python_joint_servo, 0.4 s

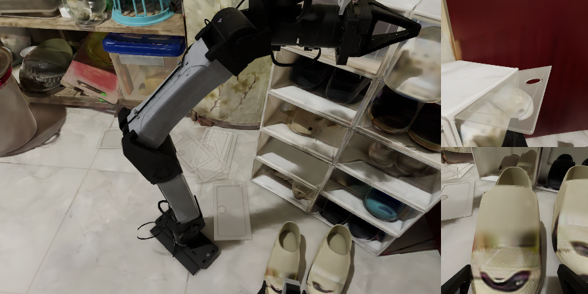R joints 107 108 35 11 66 59, 59 21 35, 82 46 -35, 49 -87 -1, 94. L joints -29 81 122 -36 32 -4, 253 66 608, 48 -88 7, -88 -48 2, 0. Camera -196 5 786, 50 45 -74, 67 -74 0
right.servo_j([1.876, 1.878, 0.613, 0.195, 1.156, 1.032])
right.gripper.move(0.094)
left.servo_j([-0.503, 1.410, 2.133, -0.635, 0.566, -0.076])
left.gripper.move(0.000)

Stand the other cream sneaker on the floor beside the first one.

right.servo_j([1.907, 1.694, 0.685, -0.234, 1.175, 1.113])
